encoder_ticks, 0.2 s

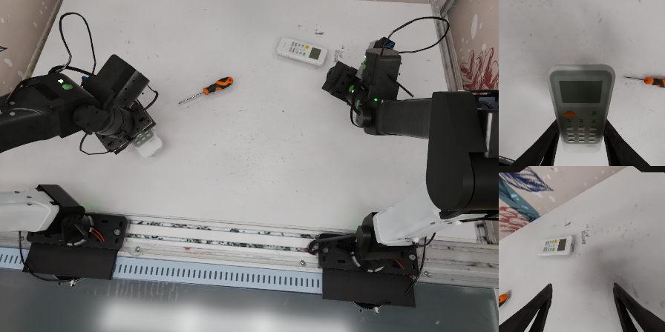R joints 6 91 34 21 -2 27, 398 -258 66, 79 12 -60, -15 -91 -39, 81. L joints -34 67 39 -44 -12 -74, 215 206 78, 37 2 -93, 62 -75 23, 55. Camera -112 -70 700, 39 3 -92, 8 -100 0
2115,3084,2429,2285,2022,2354,81,1666,2811,2493,1542,1908,1209,55

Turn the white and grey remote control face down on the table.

2139,3120,2521,2130,1915,2434,80,1606,2766,2461,1644,1845,1315,40
